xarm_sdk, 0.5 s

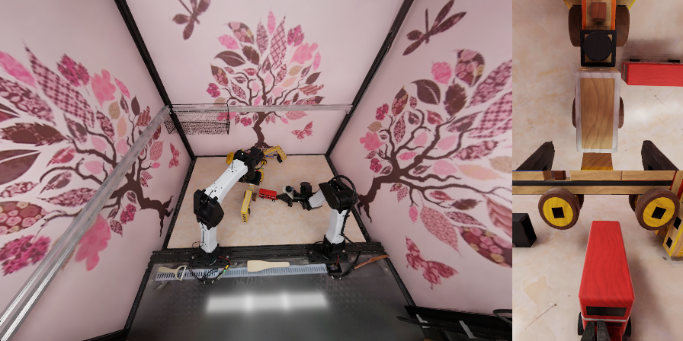R 322 -87 40, 22 94 -25, 97 -22 0, 0. L 336 90 201, 22 -4 -97, -25 -97 -1, 64. Camera -140 80 871, 64 -3 -77, -4 -100 0
right.set_servo_cartesian([322.2, -86.7, 39.6, -179.8, -75.5, 76.8])
right.set_gripper_position(0)
left.set_servo_cartesian([335.5, 89.9, 200.9, -179.2, -12.8, -14.5])
left.set_gripper_position(587)

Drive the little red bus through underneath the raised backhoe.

right.set_servo_cartesian([342.1, -44.2, 39.7, -181.0, -75.2, 75.3])
left.set_servo_cartesian([335.5, 90.0, 200.7, -179.2, -12.8, -14.5])
